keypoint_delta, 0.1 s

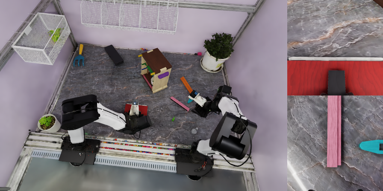R 323 821 392, -37 87 32, 65 -1 76, 40. L -28 863 385, 8 61 79, 99 0 -10, 18. Camera 888, 2 87 50, 100 -2 0

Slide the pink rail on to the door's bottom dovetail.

R480517517519510489513511482 L497502500482500502518500499
